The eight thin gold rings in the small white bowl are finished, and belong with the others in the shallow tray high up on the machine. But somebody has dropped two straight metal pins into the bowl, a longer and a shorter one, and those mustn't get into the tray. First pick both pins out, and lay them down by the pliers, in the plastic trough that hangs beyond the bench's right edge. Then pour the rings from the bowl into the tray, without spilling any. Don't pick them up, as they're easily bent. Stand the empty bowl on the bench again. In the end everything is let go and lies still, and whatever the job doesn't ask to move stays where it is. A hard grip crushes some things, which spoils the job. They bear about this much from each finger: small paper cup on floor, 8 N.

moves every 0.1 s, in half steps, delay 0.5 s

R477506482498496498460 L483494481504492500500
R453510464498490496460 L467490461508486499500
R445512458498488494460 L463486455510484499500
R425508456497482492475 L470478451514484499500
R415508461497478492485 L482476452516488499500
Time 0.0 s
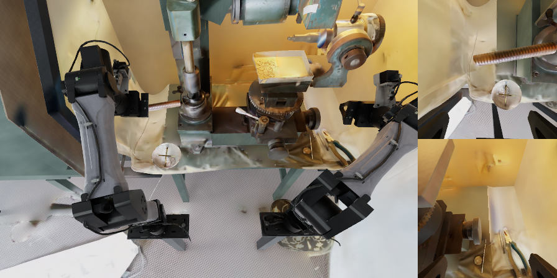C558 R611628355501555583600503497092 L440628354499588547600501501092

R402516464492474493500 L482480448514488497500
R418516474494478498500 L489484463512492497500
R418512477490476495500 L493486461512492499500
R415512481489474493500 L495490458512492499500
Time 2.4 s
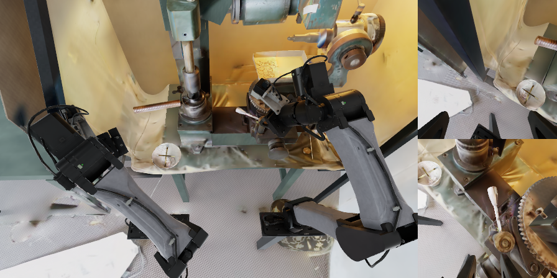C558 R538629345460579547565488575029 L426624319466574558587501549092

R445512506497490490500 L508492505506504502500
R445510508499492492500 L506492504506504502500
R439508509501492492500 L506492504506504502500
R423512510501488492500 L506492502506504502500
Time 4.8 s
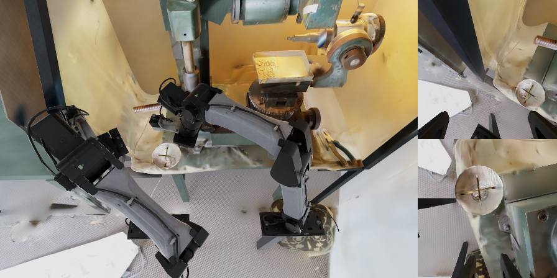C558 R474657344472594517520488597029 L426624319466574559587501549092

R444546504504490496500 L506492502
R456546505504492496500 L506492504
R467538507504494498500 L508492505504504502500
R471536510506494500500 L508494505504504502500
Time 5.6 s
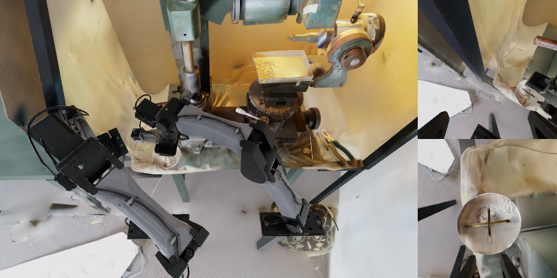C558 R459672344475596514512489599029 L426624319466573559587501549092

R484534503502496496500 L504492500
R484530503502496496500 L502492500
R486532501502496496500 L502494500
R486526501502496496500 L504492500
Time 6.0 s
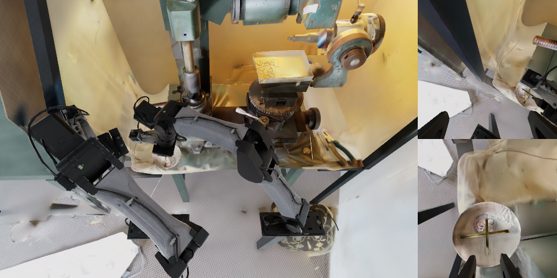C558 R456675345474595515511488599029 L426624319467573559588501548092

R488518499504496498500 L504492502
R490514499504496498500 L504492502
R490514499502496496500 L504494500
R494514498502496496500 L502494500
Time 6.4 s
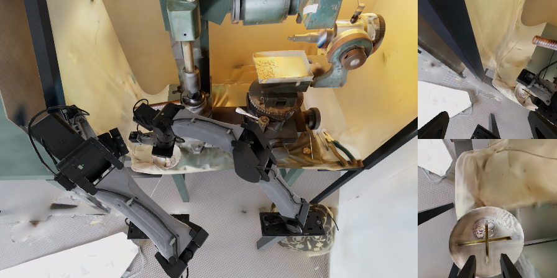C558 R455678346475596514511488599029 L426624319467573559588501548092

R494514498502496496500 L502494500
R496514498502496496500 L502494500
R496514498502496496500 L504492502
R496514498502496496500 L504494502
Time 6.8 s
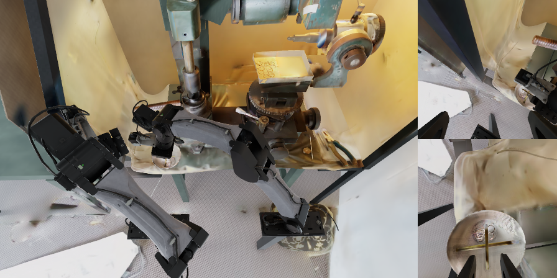C558 R454679346474595515511488599029 L426624319467573559588501548092

R496514498502496496500 L504494502
R496514498502496496500 L502494500
R496512498 L502492500
R496512498 L502494500
R498506500 L504494502
L504492502
L504492500
L502492500
L502494500
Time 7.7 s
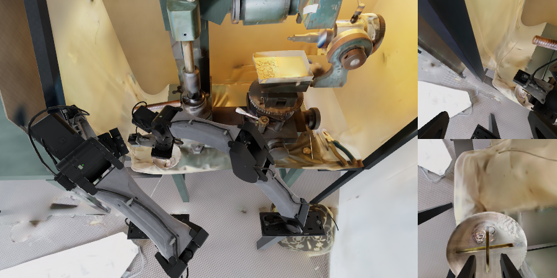C558 R454680345475596515509487599029 L426624319467573559588501548092

L504494502
L504492502
L504492500
L502492500
L502492500
L504492502
L504494502
L504494502
L502492500
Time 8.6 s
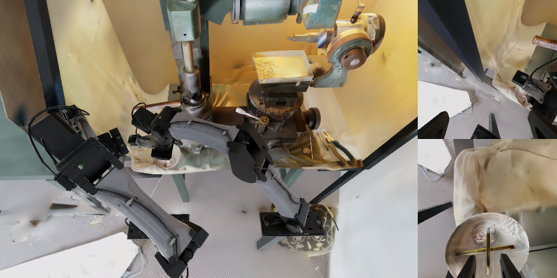C558 R453681346475596515509486599029 L426624319467573559588501548092

R494512502 L502492500
R488522503500498498500 L502494500
R486526503 L504492502
R488526501 L504492502
R492518501 L504494500
R492514503 L502492500
R492516505 L502492500
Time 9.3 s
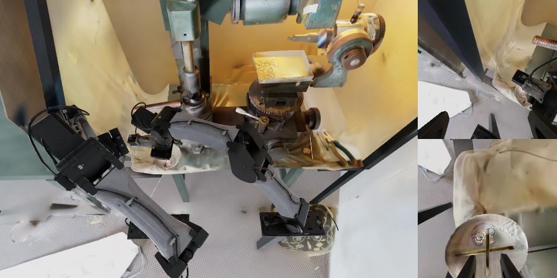C558 R453681346475596515509486599029 L426624319467573559588501548092

R494522504 L504494500
R496526504 L504492502
R500522502 L504494502
R502518500 L504492500
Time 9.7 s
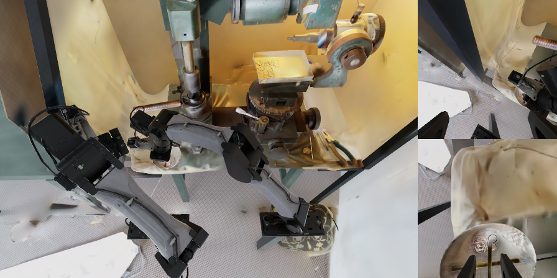C558 R451685346476596515508486599029 L426624319467573559588501548092

R504512498 L502492500
R504512498 L502494500
R506512498 L502492500
R506512498 L504494502
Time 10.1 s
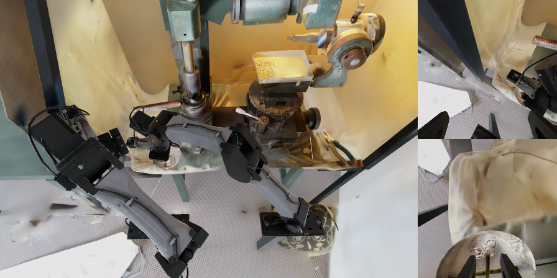C558 R450687347475596516508486599029 L426624319467573559588501548092

R506512498 L504492502
R506512498 L504492502
R506512498 L502492500
R506512498 L502494500
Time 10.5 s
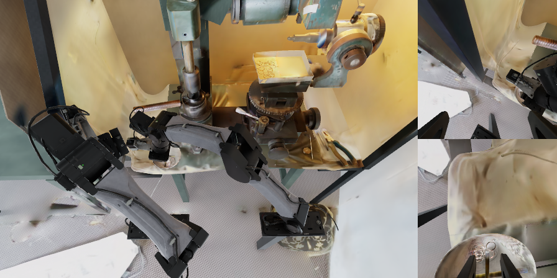C558 R449687347475595516508486599029 L426624319467573559588501548092

R506512498 L502494500
R506512498 L504492502
R506510498 L504494502
R504506498 L504494500
R502504498 L502492500
R502504498 L502494500
R502504500 L502492500
R502502500 L504492502
R502502500 L504492502
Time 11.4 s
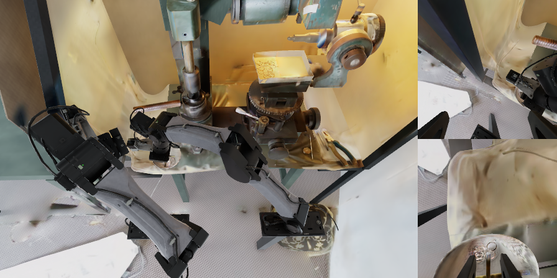C558 R450688347475596516508486599029 L426624319467573559588501548092

R502504500 L504494502
R502502500 L502492500
R502502500 L502492500
R502502500 L502494500
R502504498 L504492502
L504492502
R502502500500498500495 L502492500
R502502500500498500495 L502494500
R502502498500498500492 L502494500
R502502498500500500492 L504492502
R502500500500500500492 L504492502
R502498500500500500492 L504492502
R502498500500500500493 L502492500
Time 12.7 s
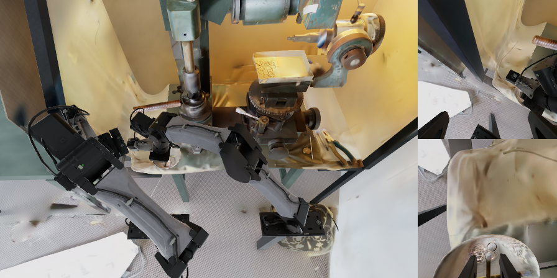C558 R450688347475596516507486599025 L426624319467573559588501548092

R502498500500500500495 L502494500
R502498500500500500495 L502494500
R502496500500500500495 L504492502
L504494502
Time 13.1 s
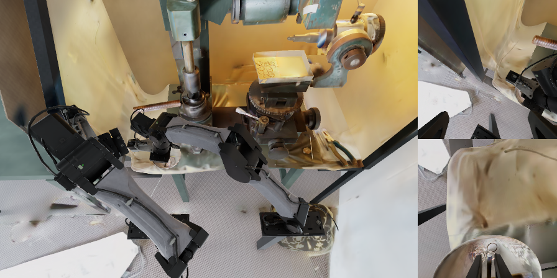C558 R450689347475596515507486599012 L426624319467573559588501548092

L504492500
L502492500
R502498500500500500506 L502494500
R502478500 L502492500
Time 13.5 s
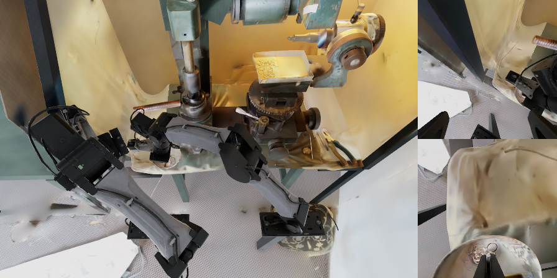C558 R450689347475596515507486599004 L426624319467573559588501548092

R502458500 L504492502
R502430500 L504492502
R500408500 L504492502
R504432498 L502492500
R515472493496500494500 L502492500
R523508488493500487500 L502492500
R519514489493500489500 L504494502
R513510493494500494500 L504494502
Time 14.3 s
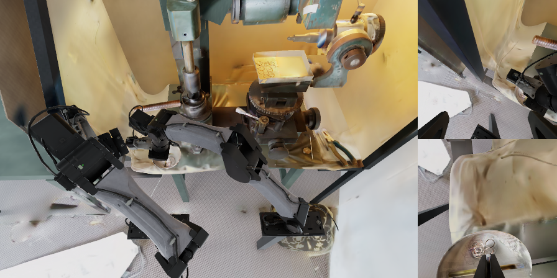C558 R449682347474595516507485599004 L426624319467573559588501548092

R508504495 L504494500
R506502496 L502492500
R506502496 L502492500
R506502496 L504492500
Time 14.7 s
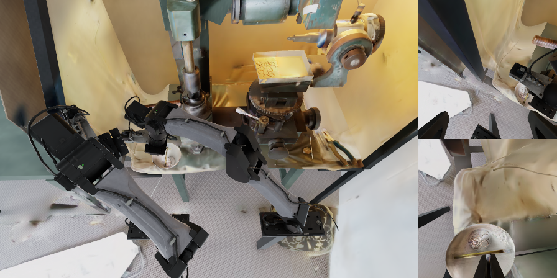C558 R449675348473595517507484599004 L426624319467573559588501548092

R506502496 L504492502
R506502496 L504494502
R506502496 L502492500
R506502496 L502492500
R504502496 L502492500
L504494502
L504494502
R500494502 L504492502
R498494502 L502492500
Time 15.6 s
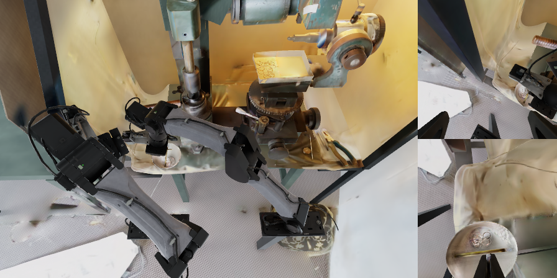C558 R450676347474595516507485599004 L426624319467573559588501548092

L502492500
R498496500 L502492500
L504492502
L504494502
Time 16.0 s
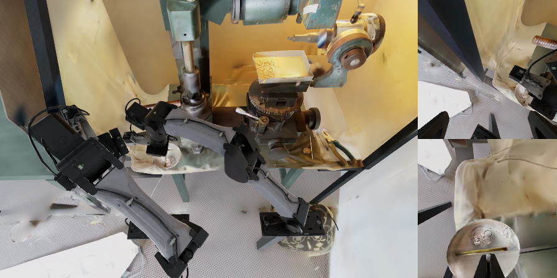C558 R450677347476596515506486599004 L426624319467573559588501548092

L504494502
L502492500
L502492500
R530478498498508500500 L502492500
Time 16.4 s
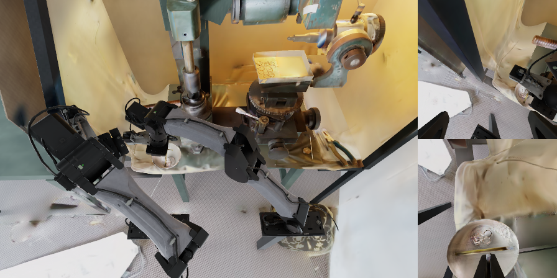C558 R450677347476596515506486599004 L426624319467573559588501548092

R560458499498514498500 L504494502
R601434496496522498500 L504492502
R622396500500528504500 L504492500
R592392503503524510500 L502492500
R576402502505522512500 L502492500
R573432496503520508500 L502492500
R587454489500522502500 L504492502
R569456491500518502500 L504494502
R573444496504520506500 L504492500
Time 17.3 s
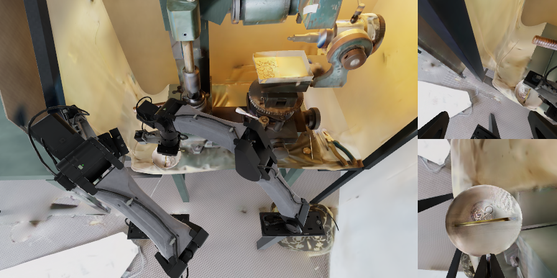C558 R464673346482597513513489599004 L426624319467573559588501548092

R581440492504522506500 L502492500
R595442487502522506500 L502492500
R577448490504520506500 L504492500
R579452488504520506500 L504492502
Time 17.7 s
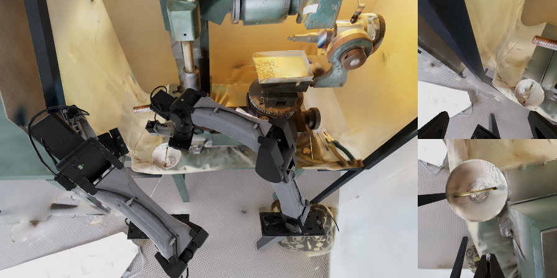C558 R476664346481597515522490597004 L426624319467573559588501548092

R583460484504520504500 L504492502
R598462482502522504500 L504492500
R581462488502520504500 L502494500
R581460486504520506500 L502494500
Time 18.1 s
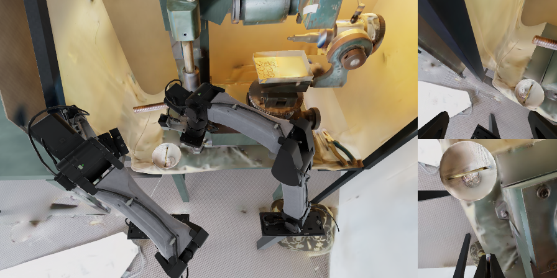C558 R487657346481597517531489595004 L426624319467573559588501548092

R584468482504522506500 L502492500
R598472478502524504500 L504492502
R580472480504520506500 L504492502
R578472478504520506500 L504492502
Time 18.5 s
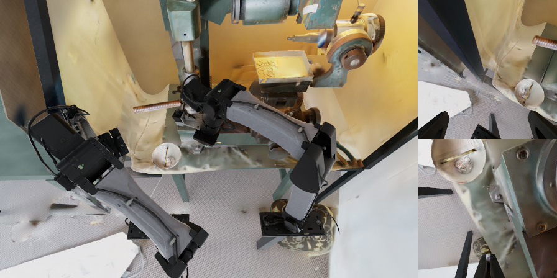C558 R498653345481596519538490592004 L426624319467573559588501548092

R584480476504520506500 L502492500
R596484473502524506500 L502494500
R578484476502520506500 L502492500
R574484472504518506500 L504492502
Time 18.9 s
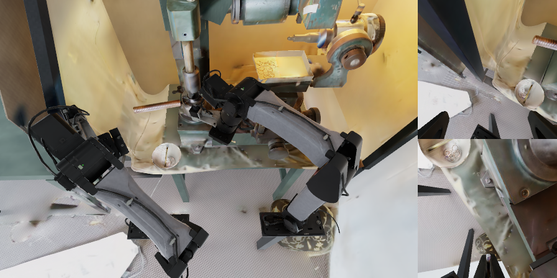C558 R508650344481596521546489588004 L426624319467573559588501548092

R577490470502520506500 L504492502
R591494467502522506500 L504492500
R571492469502518506500 L502492500
R567494467504516506500 L502492500
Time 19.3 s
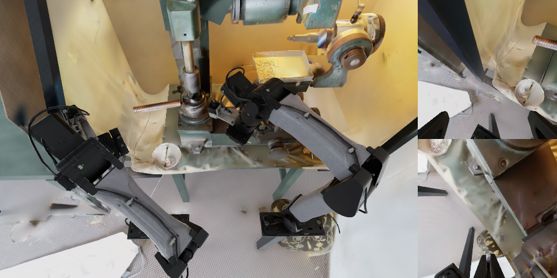C558 R523646342482595526556488582004 L426624319467573559588501548092

R571502465504518506500 L502494500
R585506465504522506500 L504492502
R567502467504516506500 L504492502
R561504469504516506500 L504492502
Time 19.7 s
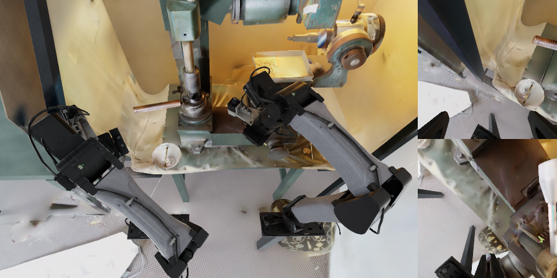C558 R535644340484594530567488573004 L426624319467573559588501548092

R564514471502518506500 L502492500
R579520470502524506500 L502492500
R554514472504514504500 L502492500
R548514474504514504500 L504494502
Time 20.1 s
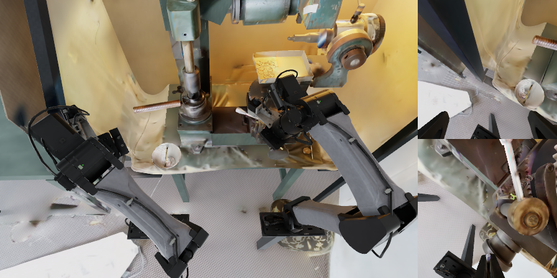C558 R546644338487593533575488565004 L426624319467573559588501548092

R552520476502516504500 L504492502
R568524477500524504500 L504494500
R570524479498524504500 L502494500
R568524483498522504500 L502492500
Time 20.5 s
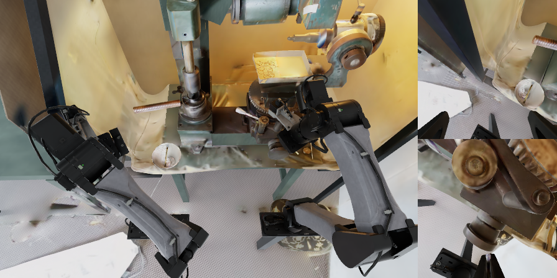C558 R561646335492593536586488550004 L426624319467573559588501548092

R565524485496520504500 L502494500
R564528499494518506500 L504494502
R563530511493516508500 L504494502
R566532523491516507500 L504494502
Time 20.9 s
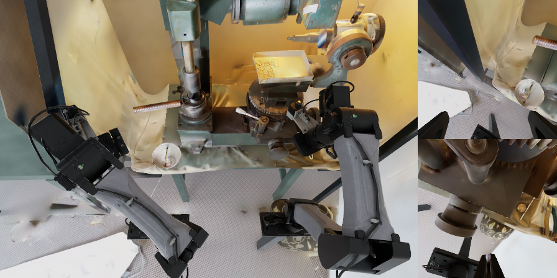C558 R571648333497593536592489539004 L426624319467573559588501548092

R548520524500510504500 L502494500
R549514536504508502500 L502494500
R555510544506510498500 L502494500
R568516555502512500500 L504494502
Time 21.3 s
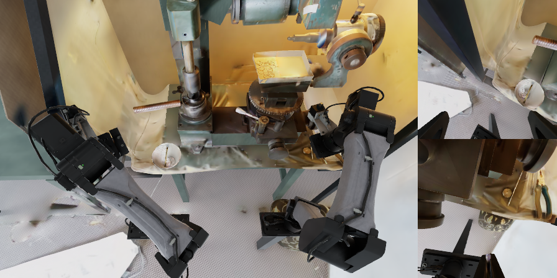C558 R586652331502595530597491521004 L426624319467573559588501548092

R555514546504510498500 L504494502
R552516548504510498500 L502494500
R552518548502512496500 L502494500
R562526557498514496500 L502494500
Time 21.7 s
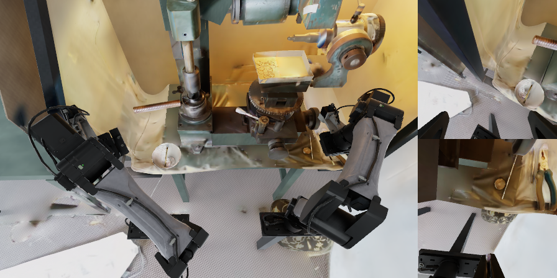C558 R595657334499597522599497514004 L426624319467573559588501548092

R553522546498514496500 L504494502
R553526544498516494500 L502494500
R555528546498518494500 L502494500
R560536553496520496500 L502494500
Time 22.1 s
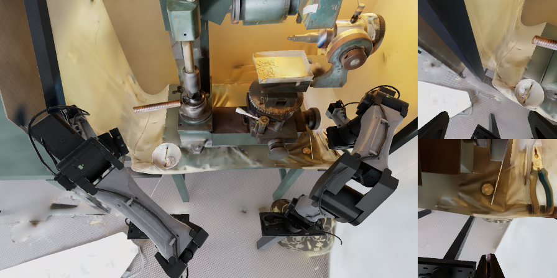C558 R603662341497598519599501510004 L426624319467573559588501548092

R551530542496516494500 L504494502
R547532542496516494500 L504494502
R547534544497516492500 L502494500
R550544554494518494500 L502494500
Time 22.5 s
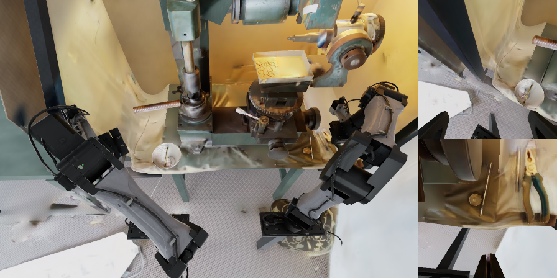C558 R610668349497599515600502506004 L426624319467573559588501548092

R539538541494516494500 L502494500
R531542541494514494500 L504494502
R523544544494512494500 L504494500
R524556556492512493500 L502494500
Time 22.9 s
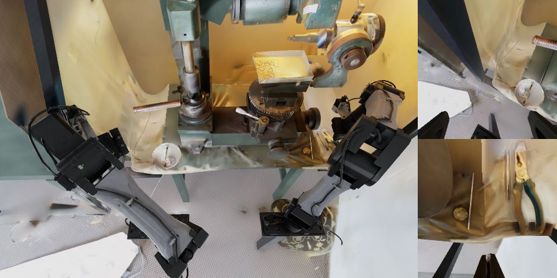C558 R617675356497599511600503500004 L426624319467573559588501548092

R518546546494512494500 L502494500
R513552539495512492500 L504494502
R507554537495514492500 L504494502
R507562545495512492500 L502494500
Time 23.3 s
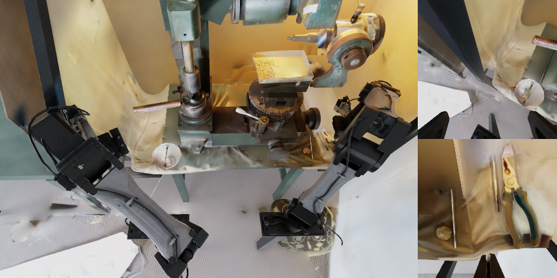C558 R622683362497600506600503494004 L426624319467573559588501548092

R505554539494512494500 L502494500
R504550522496510494500 L502494500
R507540513501508492500 L502494500
R508536507503506492500 L502494500
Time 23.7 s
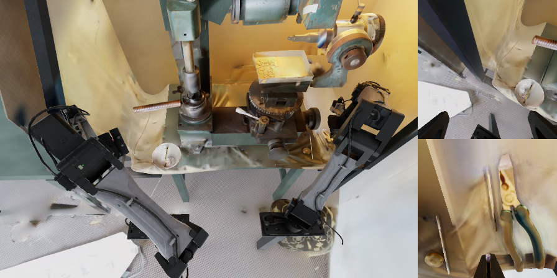C558 R624693369498600502600502490004 L426624319467573559588501548092

R502540500500504494500 L504494502
R496546494496504498500 L504494502
R497542492494504498500 L502494500
R497538492494504498500 L502494500
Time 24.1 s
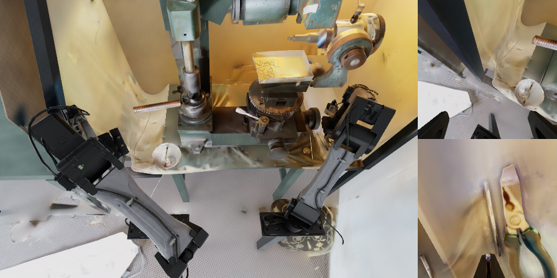C558 R624702373498600500599502488004 L426624319467573559588501548092

R495532490496504498500 L502494500
R493532489 L504494502
R493532487 L504494502
R493528489494502498500 L504494502
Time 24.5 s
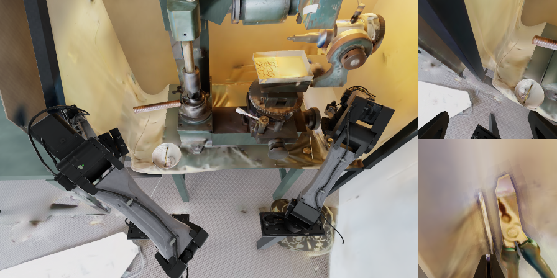C558 R625706375500600502599500487004 L426624319467573559588501548092

R493524489494502498500 L502494500
R493518487494502498500 L502494500
R493516487 L502494500
R491516487494502500500 L502494500
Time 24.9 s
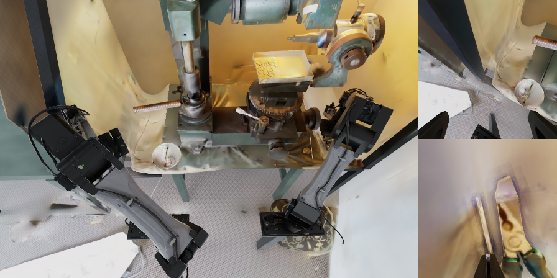C558 R625709375500600502599500487004 L426624319467573559588501548092

R491516487494502500500 L502494500
R491516485494502500500 L502494500
R491514487494502500500 L502494502
R491514487494502500500 L502494502
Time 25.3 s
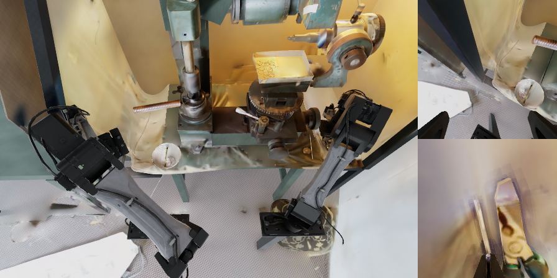C558 R625710375501600503599499487004 L426624319467573559588501548092

R491514487494502500500 L500494502
R491514487494502500500 L500494502
R491514487494502500500 L500494502
R491514487 L502494502
R493510491 L500494502
R496506494 L500494502
R496506494 L500494502
R498506494 L500494502
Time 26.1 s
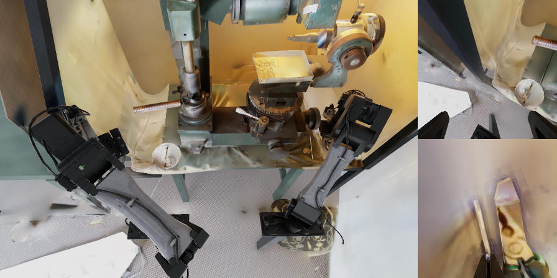C558 R625711375501600502599499486004 L426624319467573560588501548092

R498504494 L500494502
R498504494 L500494502
R498504494 L502494502
R498504494 L502494502
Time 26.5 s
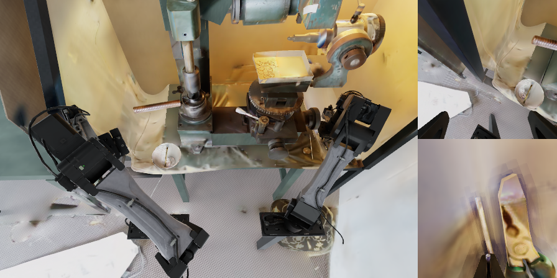C558 R624711375501600501599499486004 L426624319467573560588501548092

R498504494 L502494502
R498504494 L502494502
R498504494 L502494502
R498504494 L502494502
R498504494 L500494502
R498500494 L500494502
R498496494 L500494502
R498496494498502500514 L500494502
R498496494498502500514 L500494502
R500496494498502500510 L500494502
R503496492 L500494502
R503496490 L500496502
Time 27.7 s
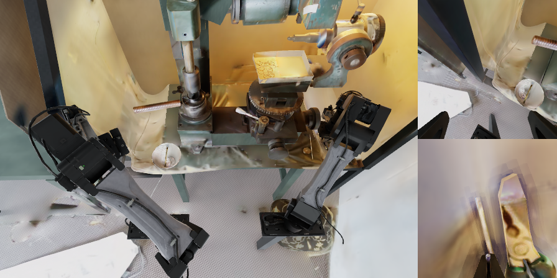C558 R624711375501600501599499486004 L426624319467573560588501548092

R505496490 L500494502
R507464487500496500500 L500496502
R510432481502492498500 L500496502
R511392461506478496500 L500496502
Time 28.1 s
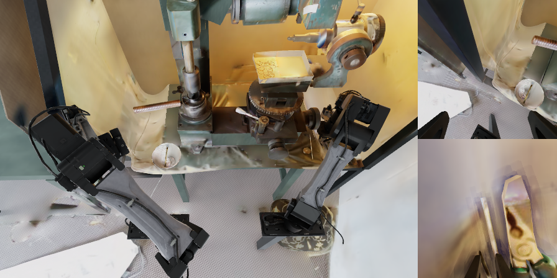C558 R624711375501600501599499486018 L426624319467573560588501548092

R513352443512464495500 L500496502
R514362455515468493500 L500496502
R510360455519462493500 L500496502
R496372446516454495500 L500496502
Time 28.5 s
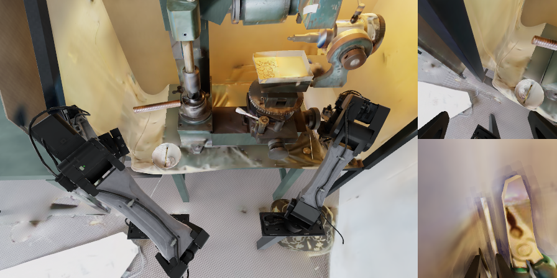C558 R623711375501600501599499486018 L427624319467573560588501548092

R482376426516446497500 L498496502
R476366424520442498500 L498496502
R465366431524438496500
R455374436524436498500 L502498504
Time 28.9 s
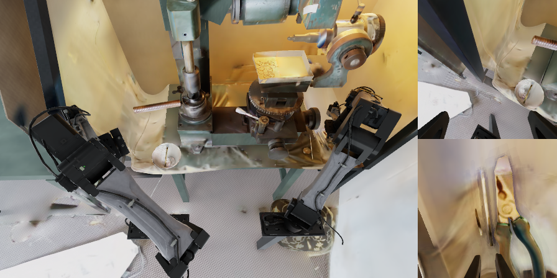C558 R627695368505600506600495498018 L427624319467573560588501548092

R439388439522434498500 L500498504
R433394439520436498500
R420400444520436496500
R412402447522436496500
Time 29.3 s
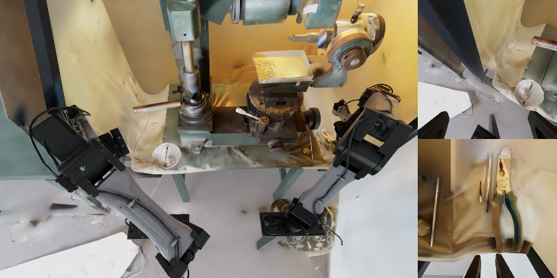C558 R626679357506599513597491521018 L427623319466573560588501548092

R401410454522436496500
R395416460521438494500
R390426469521440494500
R387434477519442493500
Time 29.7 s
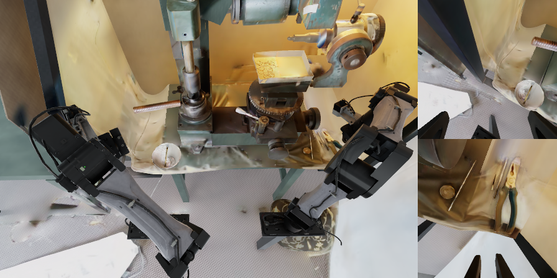C558 R619665348506597522587485546018 L426623319466572560588501548092

R409448483516454497500
R411452487516456497500
R408454491516454495500
R420458494516460497500
